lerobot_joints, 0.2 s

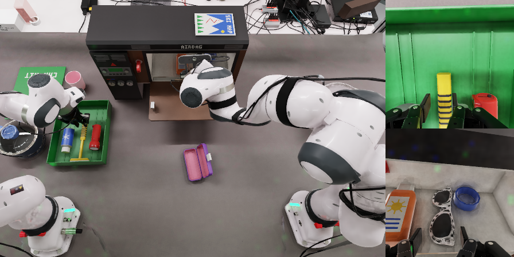R joints 68 28 -25 -107 -65 145 99, 576 -68 214, 77 -12 -62, -4 -99 15, 60. L joints 27 10 -29 -155 18 161 -19, 395 484 38, -3 0 -100, 0 -100 0, 35. Camera -57 0 1049, 39 -4 -92, -3 -100 3
{"right_j1.pos": 68.4, "right_j2.pos": 28.0, "right_j3.pos": -24.6, "right_j4.pos": -106.9, "right_j5.pos": -64.7, "right_j6.pos": 144.9, "right_j7.pos": 99.2, "right_grip.pos": 68, "left_j1.pos": 27.0, "left_j2.pos": 9.6, "left_j3.pos": -29.4, "left_j4.pos": -154.6, "left_j5.pos": 17.5, "left_j6.pos": 161.4, "left_j7.pos": -19.0, "left_grip.pos": 40}

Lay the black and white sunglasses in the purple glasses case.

{"right_j1.pos": 66.9, "right_j2.pos": 30.2, "right_j3.pos": -24.5, "right_j4.pos": -104.7, "right_j5.pos": -64.3, "right_j6.pos": 146.9, "right_j7.pos": 98.3, "right_grip.pos": 68, "left_j1.pos": 25.0, "left_j2.pos": 11.5, "left_j3.pos": -27.1, "left_j4.pos": -154.3, "left_j5.pos": 21.5, "left_j6.pos": 163.6, "left_j7.pos": -23.0, "left_grip.pos": 40}
